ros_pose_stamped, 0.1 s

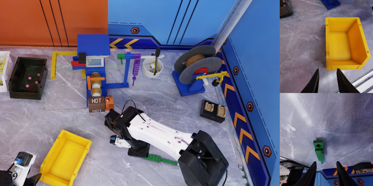R 215 -149 56, -6 -41 -91, 96 -28 7, 42. L 140 230 108, 59 -30 -75, -43 -90 2, 37. Camera 6 2 847, 50 -16 -85, -9 -99 14
right_pose: {position: {x: 0.2154, y: -0.1488, z: 0.0563}, orientation: {x: 0.786, y: 0.582, z: -0.146, w: 0.150}}
right_gripper: {position: 0.0418}
left_pose: {position: {x: 0.1396, y: 0.2295, z: 0.1084}, orientation: {x: 0.912, y: -0.203, z: 0.344, w: 0.088}}
left_gripper: {position: 0.0369}

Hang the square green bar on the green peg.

right_pose: {position: {x: 0.1973, y: -0.1591, z: 0.0606}, orientation: {x: 0.767, y: 0.590, z: -0.201, w: 0.151}}
right_gripper: {position: 0.0424}
left_pose: {position: {x: 0.1409, y: 0.2324, z: 0.1064}, orientation: {x: 0.912, y: -0.203, z: 0.348, w: 0.079}}
left_gripper: {position: 0.0359}
